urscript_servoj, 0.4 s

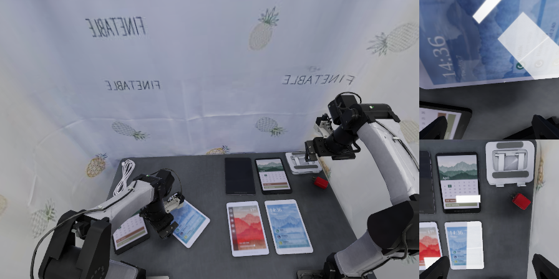R joints -3 94 102 -85 0 -3, 329 -324 247, 22 0 -98, 0 -100 0, 91. L joints -18 85 49 -63 1 25, 182 252 55, -16 5 -99, -68 -73 7, 92. Camera -76 54 812, 67 0 -74, -3 -100 -3
servoj([-0.0492, 1.6378, 1.7886, -1.4840, 0.0081, -0.0481]) # right
rq_move(3) # right
servoj([-0.3209, 1.4811, 0.8573, -1.0975, 0.0175, 0.4415]) # left
rq_move(0) # left

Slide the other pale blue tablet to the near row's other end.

rq_move(0) # right
servoj([-0.2296, 1.2535, 0.6255, -0.9147, 0.0068, 0.4867]) # left
